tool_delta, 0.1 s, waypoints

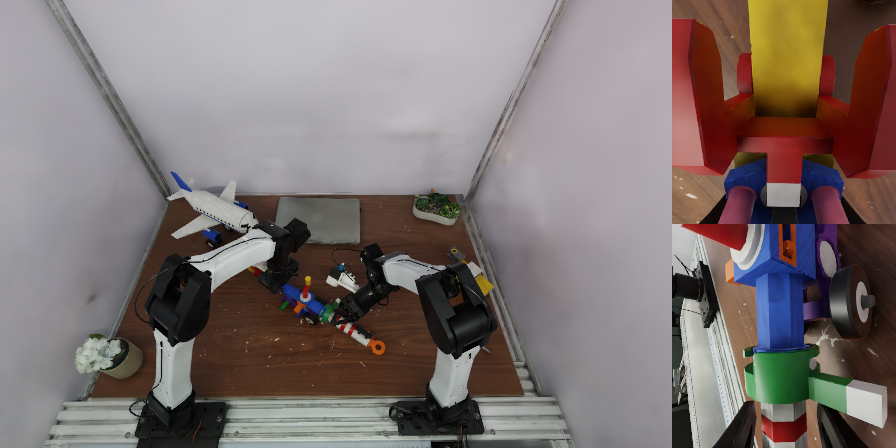R 12 833 348, -72 62 -31, 36 72 60, 45. L -161 832 450, -12 99 8, 53 0 84, 52. Camera 896, 0 78 63, 100 -1 0

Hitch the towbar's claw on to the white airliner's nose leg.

R501498499499501498469 L508500505501507499490
